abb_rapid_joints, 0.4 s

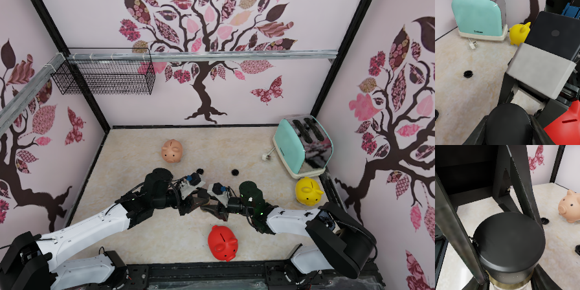R joints 41 79 22 41 -33 -8, 212 2 153, 24 94 -25, 97 -26 -2, 43. L joints -44 68 40 -3 26 12, 213 8 199, 28 -84 -46, -94 -33 2, 43. Camera -141 -33 889, 65 -2 -76, -2 -100 0
T_ROB_R: MoveAbsJ [40.8,79.5,22.3,40.5,-33.1,-8.1], vmax, fine, tool0;
T_ROB_R: g_MoveTo 43.1;
T_ROB_L: MoveAbsJ [-44.0,67.6,39.9,-2.7,25.6,12.1], vmax, fine, tool0;
T_ROB_L: g_MoveTo 43.3;

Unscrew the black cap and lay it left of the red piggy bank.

T_ROB_R: MoveAbsJ [46.1,77.5,19.9,45.0,-15.4,-3.2], vmax, fine, tool0;
T_ROB_R: g_MoveTo 0.0;
T_ROB_L: MoveAbsJ [-48.7,64.0,41.0,-1.8,10.4,4.0], vmax, fine, tool0;
T_ROB_L: g_MoveTo 0.0;
